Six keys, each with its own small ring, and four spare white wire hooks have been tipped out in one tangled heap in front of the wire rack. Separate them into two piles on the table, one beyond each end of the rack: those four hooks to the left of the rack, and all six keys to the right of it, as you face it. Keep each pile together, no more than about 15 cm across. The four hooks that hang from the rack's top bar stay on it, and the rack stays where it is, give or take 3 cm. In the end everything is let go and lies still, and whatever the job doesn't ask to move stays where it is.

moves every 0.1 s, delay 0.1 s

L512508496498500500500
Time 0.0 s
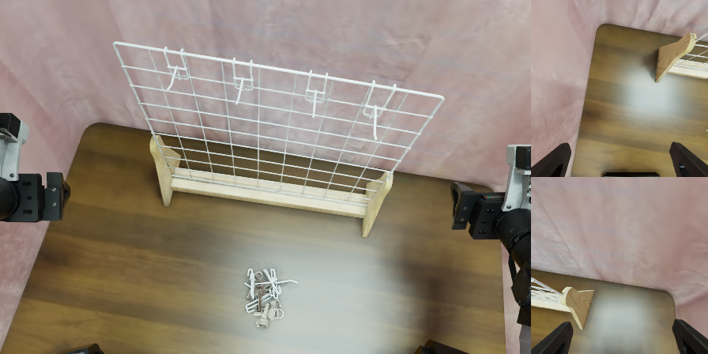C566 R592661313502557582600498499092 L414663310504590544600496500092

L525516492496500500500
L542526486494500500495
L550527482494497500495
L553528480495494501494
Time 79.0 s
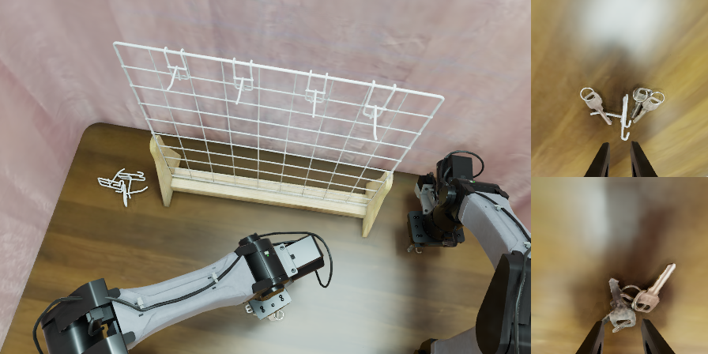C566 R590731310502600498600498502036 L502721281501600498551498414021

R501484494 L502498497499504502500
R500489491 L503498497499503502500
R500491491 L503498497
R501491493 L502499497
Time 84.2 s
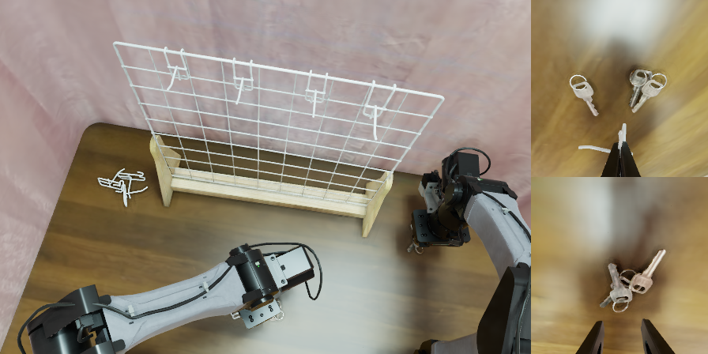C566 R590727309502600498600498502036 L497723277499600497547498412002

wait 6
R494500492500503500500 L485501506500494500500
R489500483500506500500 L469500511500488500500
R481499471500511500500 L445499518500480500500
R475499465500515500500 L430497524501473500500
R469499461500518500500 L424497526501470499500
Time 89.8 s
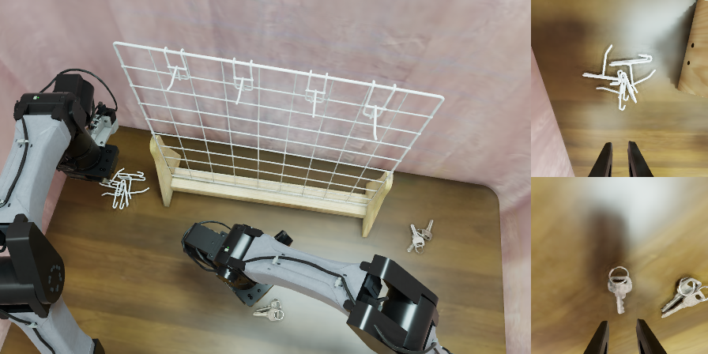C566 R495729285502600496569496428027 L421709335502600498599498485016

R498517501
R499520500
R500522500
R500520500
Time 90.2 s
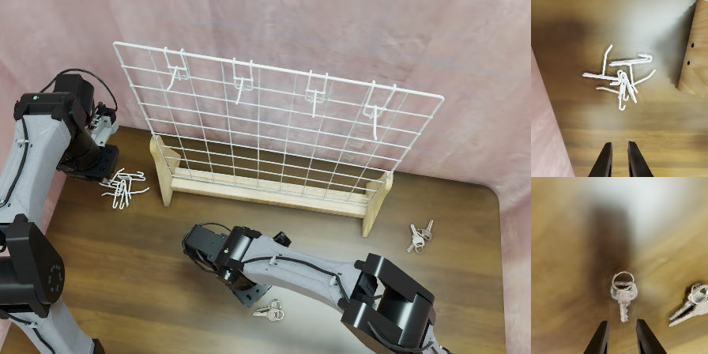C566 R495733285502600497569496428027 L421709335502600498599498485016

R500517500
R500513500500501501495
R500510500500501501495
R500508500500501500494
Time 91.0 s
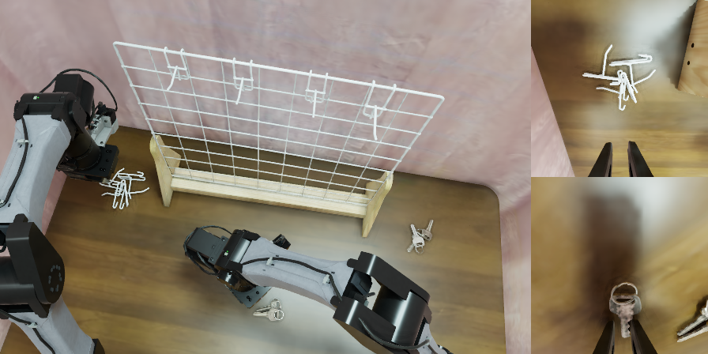C566 R495735285501600496569497428015 L421709335502600498599498485016

R501505500501500500495
R500505500501500500495
R500505501501500500495
R500497501501500500495
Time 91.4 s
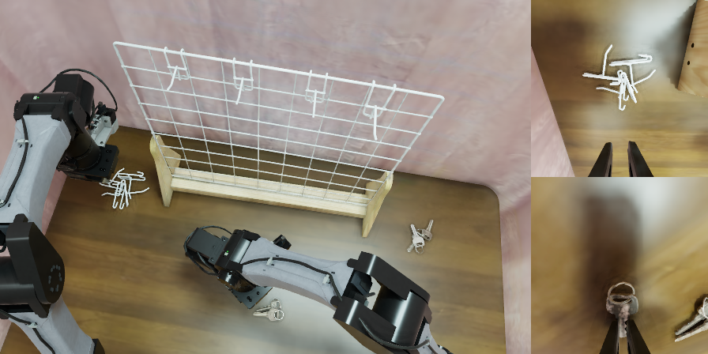C566 R495735284501600496569496428009 L421709335502600498599498485016

R500488502501500500495
R500478502501500500495
R500468502501500500507
R500469502
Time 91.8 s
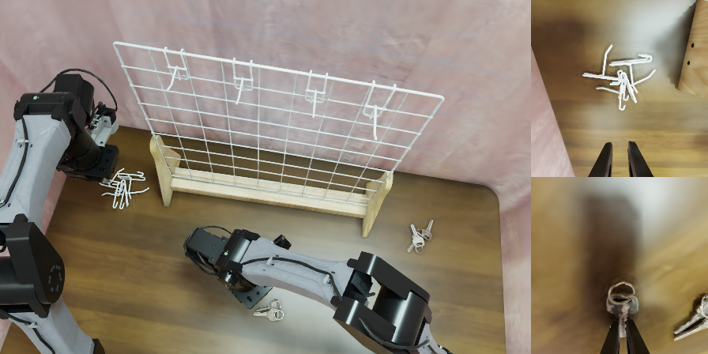C566 R495734285502600496569496428008 L421709335502600498599498485016

R501474501
R503480500
R502481500
R500481501
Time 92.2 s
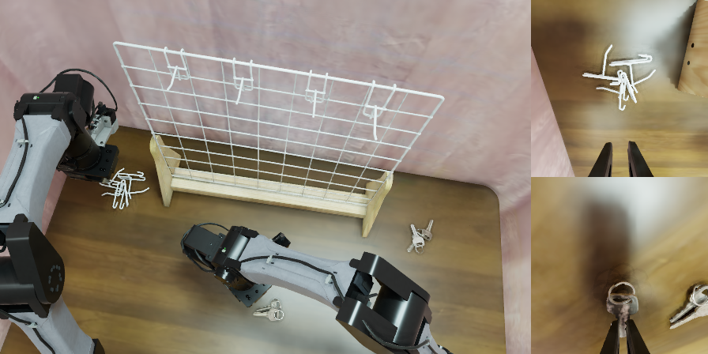C566 R495732284503600495569494428009 L421709335502600498599498485016

R500481501
R499482502502500502500
R499485502502500502500
R500492502
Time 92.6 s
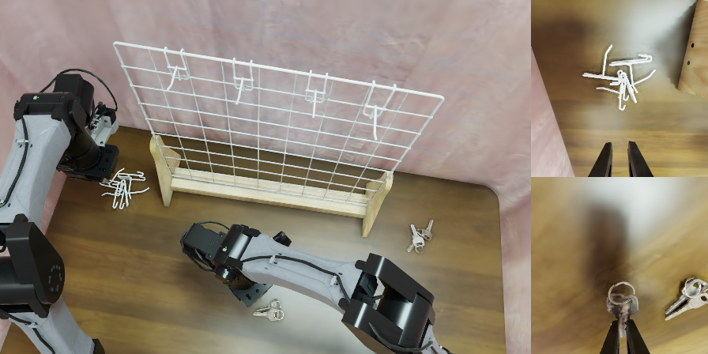C566 R494728285501600496569496428009 L421709335502600498599498485016

hold
R501502501
R501503501
R500502501
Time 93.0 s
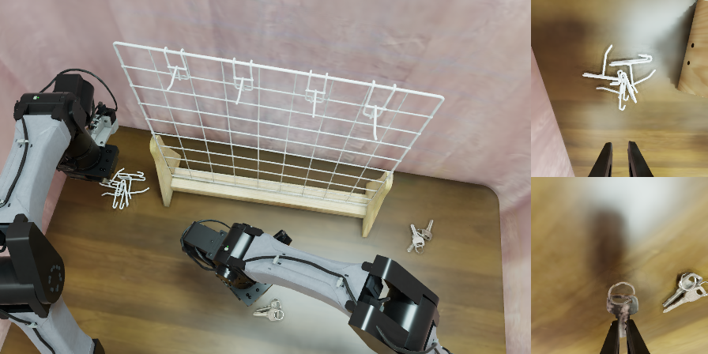C566 R495727285501600496569497428009 L421709335502600498599498485016

R500503501
R500502500
R500502500
R500502500
R500502500
R500502500
R515503494
R531503489
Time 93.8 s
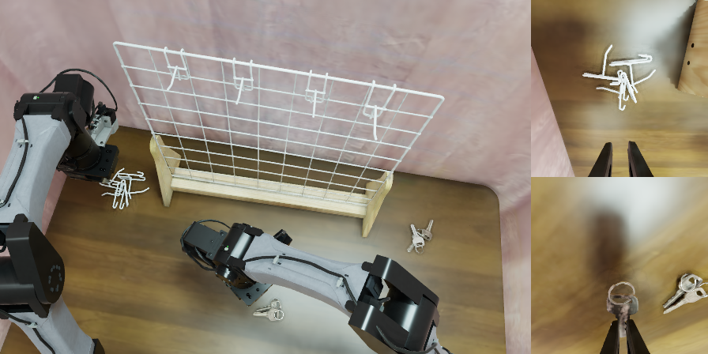C566 R495727285502600496569496428009 L421709335502600498599498485016

R555502480
R565496477502500503500
R573495478503499505500
R577498481503497505500
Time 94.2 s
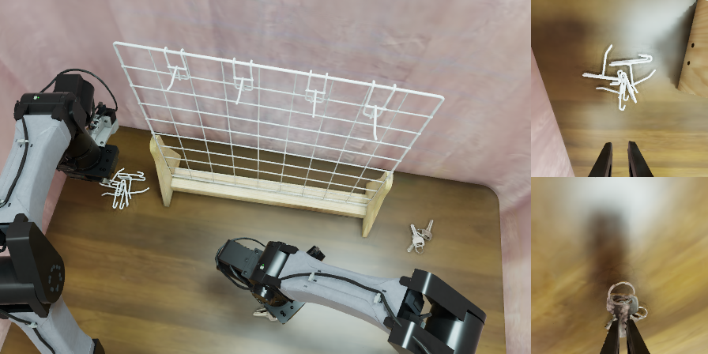C566 R518728274505600495568493427009 L421709335502600498599498485016

R581501492502486505500
R583503500501475504500
R582503517501466503500
R582504526500459501500
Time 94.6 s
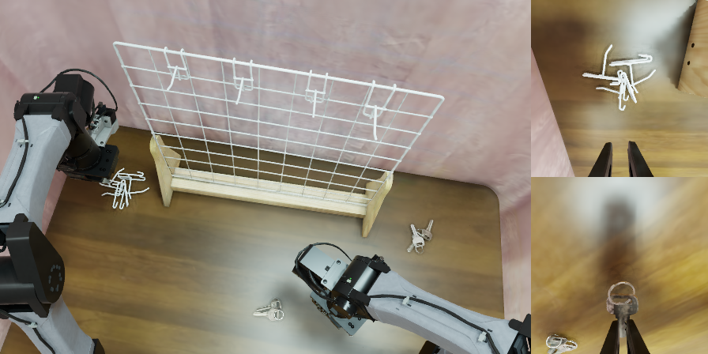C566 R547727274500600498574498433009 L421709335502600498599498485016

R578505538499454499500
R575505545498449499500
R571505556498446499500
R570504569499444500500
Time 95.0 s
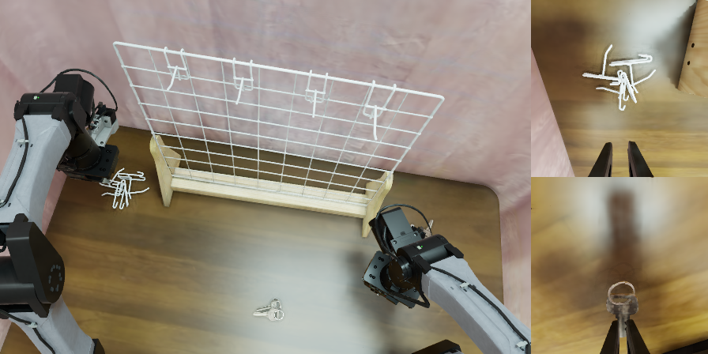C566 R570728286502600495589497455009 L421709335502600498599498485016

R566501579502444502500
R564501581504446502500
R552504569505453501500
R539506554505460501500
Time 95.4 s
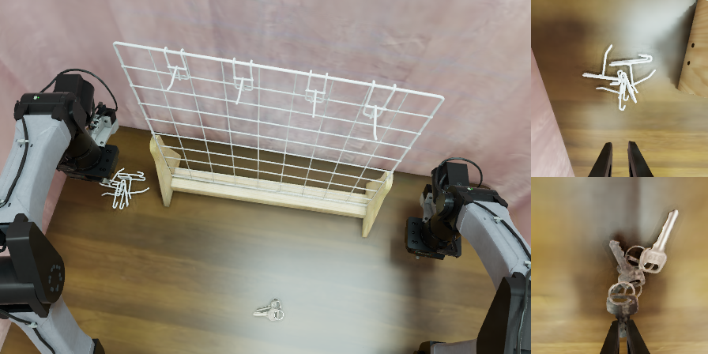C566 R591728308502600495600498493009 L421709335502600498599498485016

R522511532503471501500
R511516520502480501500
R505514511502488501500
R503510510503493501500
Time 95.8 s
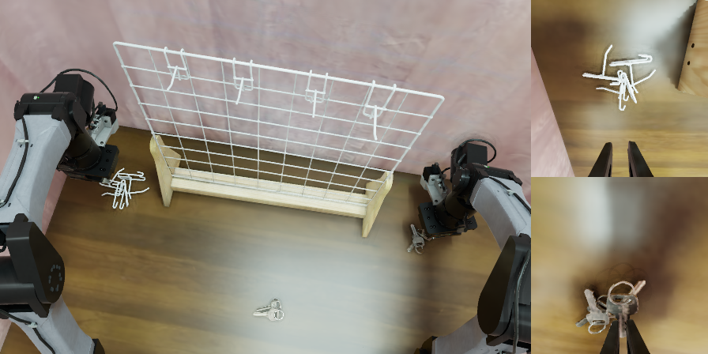C566 R596731315502600496599499516009 L421709335502600498599498485016

R503507508503496501514
R502507507502497501512
R501497501502498501507
R499487496
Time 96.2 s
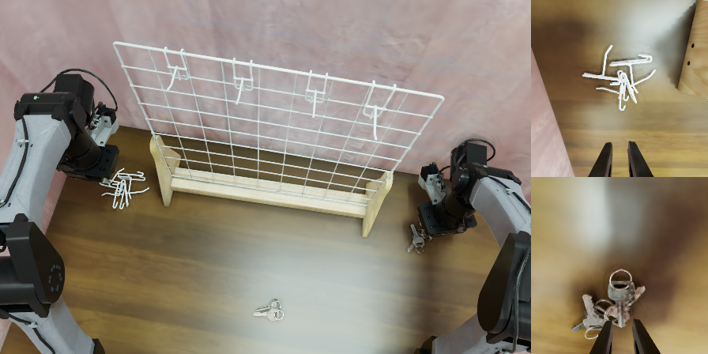C566 R596731315502600497598498518020 L421709335502600498599498485016

R492487470
R484487445
R470491422
R460494417
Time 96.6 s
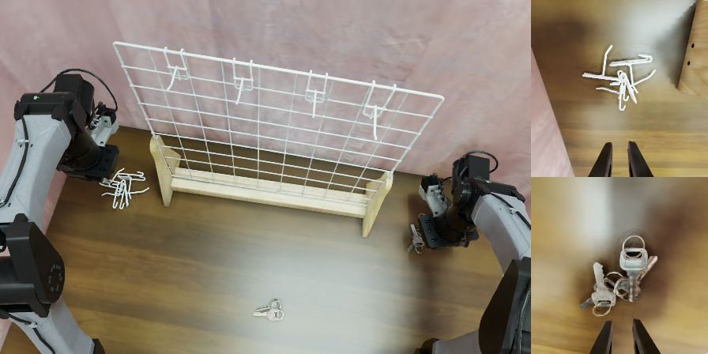C566 R593728302503600500598497519020 L421709335502600498599498485016

R447497426499489502505
R439498435498481502505
R434499450497472502506
R432500458496468501500
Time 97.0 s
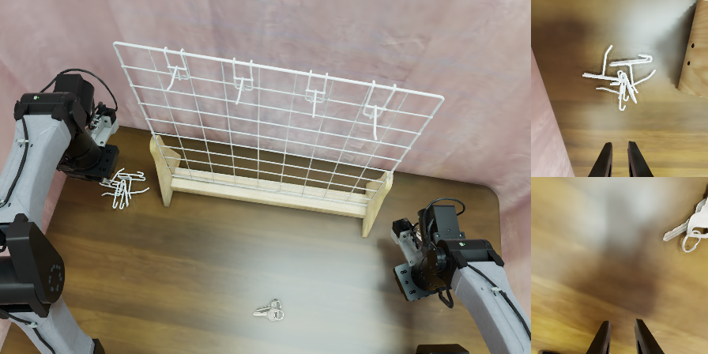C566 R574726282503600503591496542026 L421709335502600498599498485016

R430501470496466500500
R430501478496466500500
R427498490498466500500
R422495500500466503500
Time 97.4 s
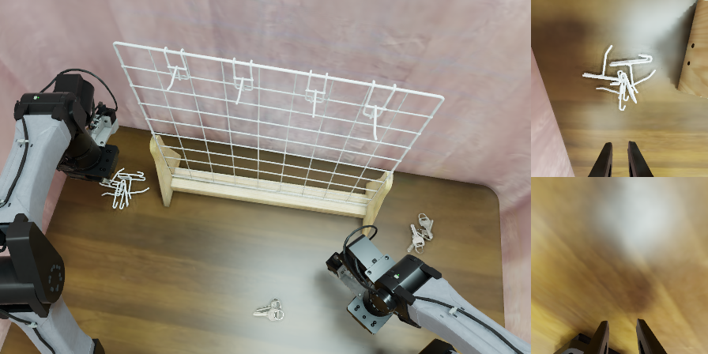C566 R551727272506600498562498578027 L421709335502600498599498485016

R417494503502464505500
R416495503501461505500
R417496501500458505500
R419497500500457504500
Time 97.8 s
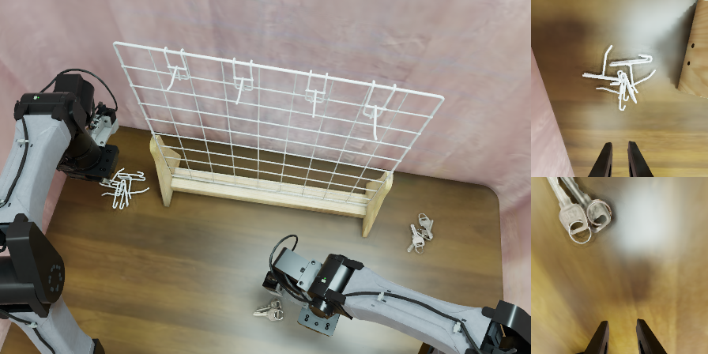C566 R525725273505600501527498596027 L421709335502600498599498485016

R429498498500460504500
R438498497499463502500
R458499496499471501500
R472500496498478499500
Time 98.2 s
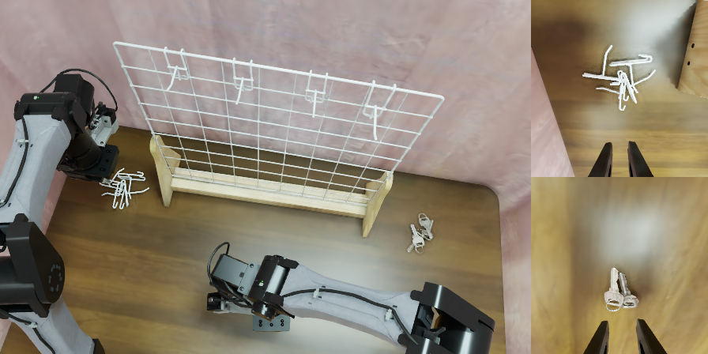C566 R502724274499600503488497599027 L421709335502600498599498485016

R490502494498486498500
R496502494498491498500
R500502494498494498500
R500502495498496498500
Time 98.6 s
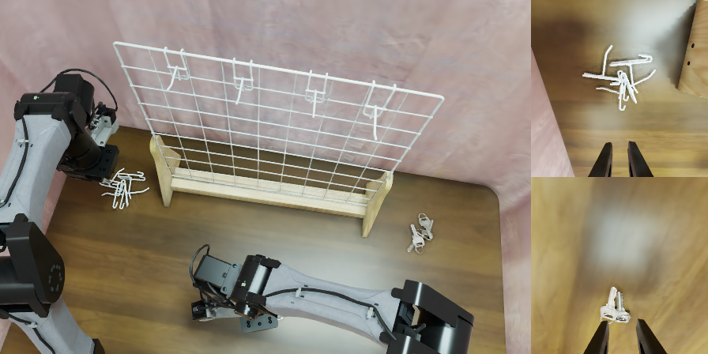C566 R500724274499600503481497598027 L421709335502600498599498485016

R500502495498497498500
R499502495498497498500
R499502496498498499500
R500502497
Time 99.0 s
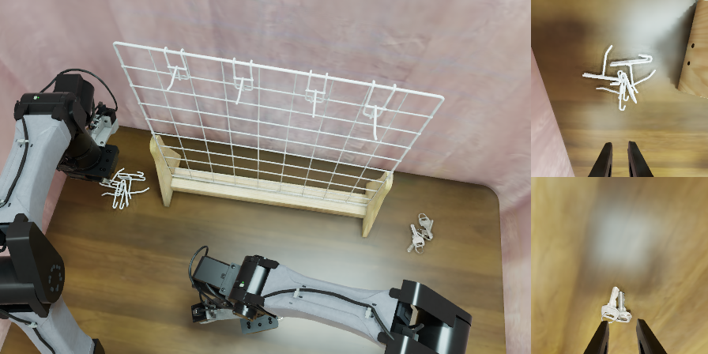C566 R500724273501600503479498598027 L421709335502600498599498485016

hold
hold
R497511495
R493521492
R493522492
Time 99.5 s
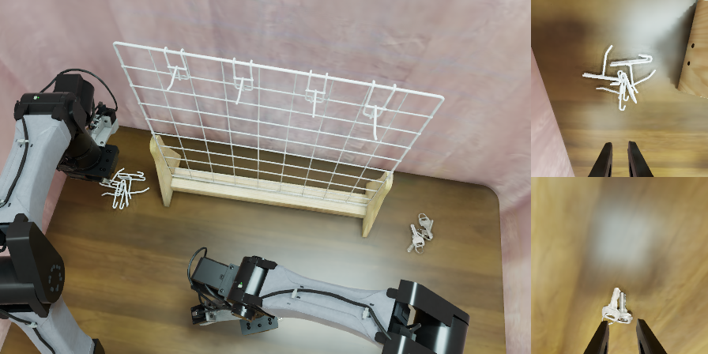C566 R500726272502600502477498597027 L421709335502600498599498485016

R494519495
R496516499500503502500
R496517501500503503500
R498520500500503502500
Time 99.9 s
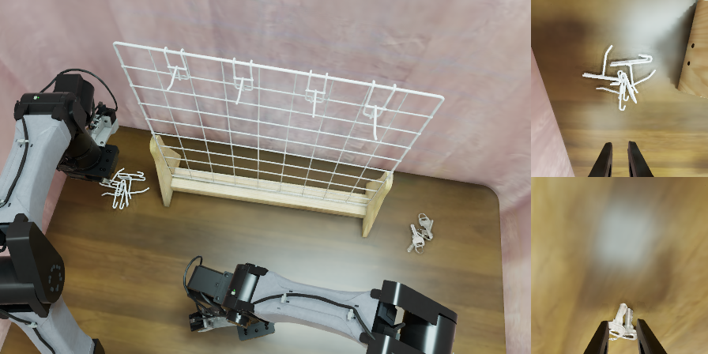C566 R499730271503600502476499597027 L421709335502600498599498485016

R499521500500503502500
R498517500500503502500
R497514501500503503500
R497510501500503503495
